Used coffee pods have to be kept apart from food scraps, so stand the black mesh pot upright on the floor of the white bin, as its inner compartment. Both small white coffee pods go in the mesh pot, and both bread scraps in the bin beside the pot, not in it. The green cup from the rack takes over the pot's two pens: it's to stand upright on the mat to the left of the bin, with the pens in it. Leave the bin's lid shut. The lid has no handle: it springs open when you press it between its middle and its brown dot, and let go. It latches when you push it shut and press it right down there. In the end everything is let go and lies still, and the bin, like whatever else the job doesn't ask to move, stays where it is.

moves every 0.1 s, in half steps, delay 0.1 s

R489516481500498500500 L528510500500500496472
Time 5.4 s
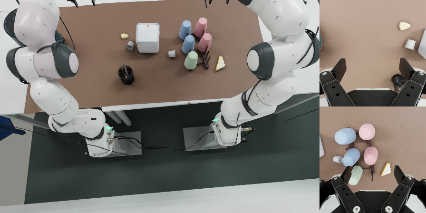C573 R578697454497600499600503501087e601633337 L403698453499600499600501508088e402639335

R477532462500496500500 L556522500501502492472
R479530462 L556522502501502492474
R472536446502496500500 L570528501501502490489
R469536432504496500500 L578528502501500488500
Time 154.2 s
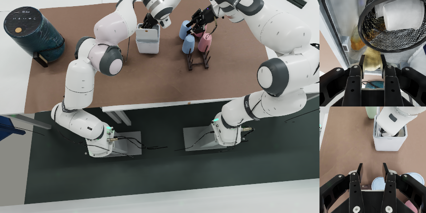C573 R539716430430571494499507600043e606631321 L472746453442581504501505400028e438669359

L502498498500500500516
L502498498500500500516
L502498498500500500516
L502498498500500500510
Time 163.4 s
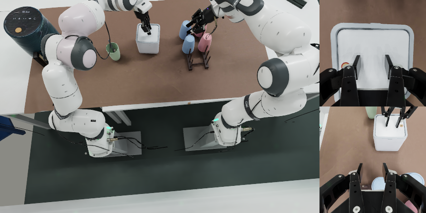C573 R539716430430571494499507600043e606631321 L485742447527595483494484402044e414653354

L496422502
L496384500
L484356497
L475344492
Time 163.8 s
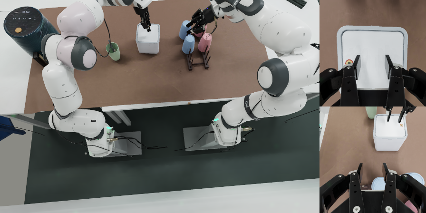C573 R539716430430571494499507600043e606631321 L485731449527595482494483402044e414652353

L447372484
L425406478
L414438476
L416460472
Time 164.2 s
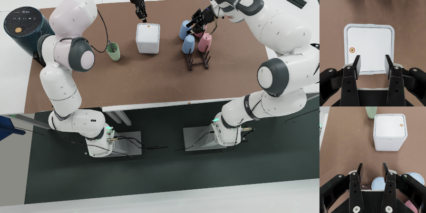C573 R539716430430571494499507600043e606631321 L477715449526595483496484401044e412650351

L428474469
L441482463496504496500
L455484461496506496500
L469482462496504494500
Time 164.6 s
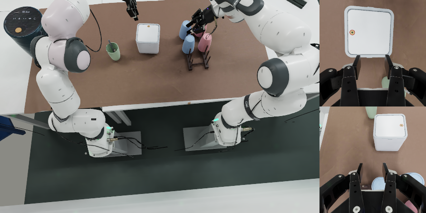C573 R539716430430571494499507600043e606631321 L467714449524596483497484401044e410647348

L477482462496504494500
L481480464496504494500
L480480466496504494500
L480480466496504494500
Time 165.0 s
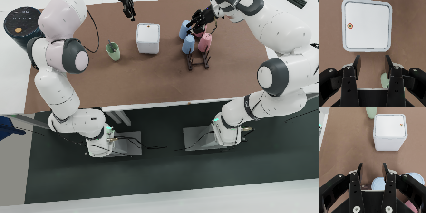C573 R539716430430571494499507600043e606631321 L464713448524596483496484401044e409646346

L478482466496504494500
L478482466496504494500
L484482467496504494500
L490482467497502492500
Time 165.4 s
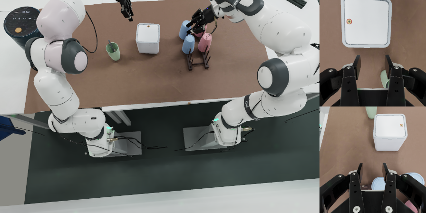C573 R539716430430571494499507600043e606631321 L461713448523596484496484401044e408645345

L496482468497502492500
L498482468497504492500
L500482470496504494500
L500482472496504494500
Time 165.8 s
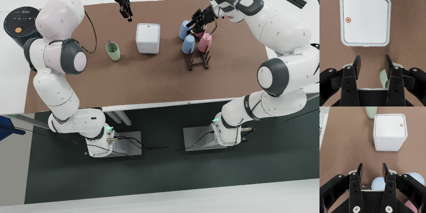C573 R539716430430571494499507600043e606631321 L460713447524595483496483401044e408644344

L498484476498502496500
L497490482
L499494488
L500500494
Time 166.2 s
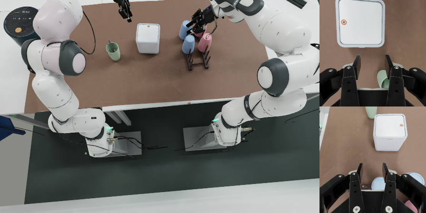C573 R539716430430571494499507600043e606631321 L460711444526595482495483402044e407643342

hold
L504504504
L504502506
L503502508
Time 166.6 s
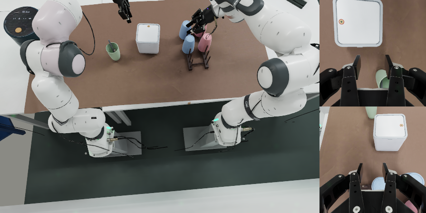C573 R539716430430571494499507600043e606631321 L460711443526595482495483402044e407643341

L503502508
L503500508
L503500508
L503500508
L503500508
L503500508
L504500506
L504500506
L504500502
hold
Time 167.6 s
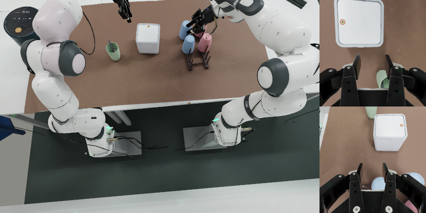C573 R539716430430571494499507600043e606631321 L460711444526595482495483402044e407643342

hold
hold
hold
hold
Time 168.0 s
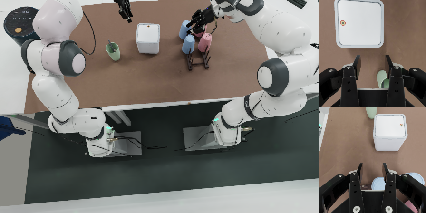C573 R539716430430571494499507600043e606631321 L460711444526595482494483402044e407643342

hold
hold
hold
hold
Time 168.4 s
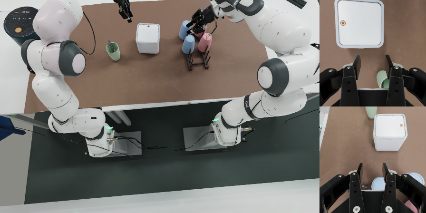C573 R539716430430571494499507600043e606631321 L460711444526595482494483402044e407643342

hold
hold
hold
hold
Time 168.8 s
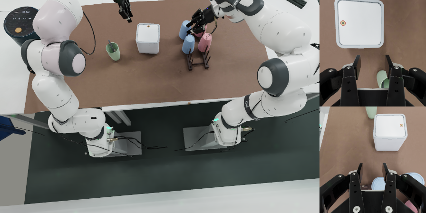C573 R539716430430571494499507600043e606631321 L460711444526595482494483402044e407643342

hold
hold
hold
hold
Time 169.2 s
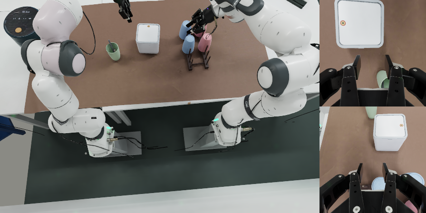C573 R539716430430571494499507600043e606631321 L460711444526595482494483402044e407643342

done
